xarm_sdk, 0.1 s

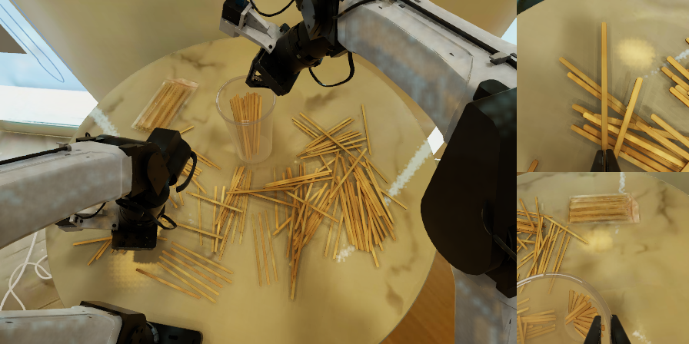R 440 105 157, 13 68 -72, 96 -26 -6, 9. L 170 301 30, -14 51 -85, 97 25 -1, 4. Camera 60 0 551, 45 15 -88, 16 -98 -8
right.set_servo_cartesian([440.2, 105.1, 156.6, -174.9, -43.7, 71.5])
right.set_gripper_position(80)
left.set_servo_cartesian([170.1, 301.5, 30.0, -179.3, -31.9, 104.2])
left.set_gripper_position(33)

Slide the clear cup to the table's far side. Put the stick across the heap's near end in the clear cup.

right.set_servo_cartesian([452.2, 103.4, 172.5, -176.0, -45.0, 67.3])
right.set_gripper_position(7)
left.set_servo_cartesian([162.5, 299.5, 46.3, -176.5, -32.0, 102.6])
left.set_gripper_position(0)
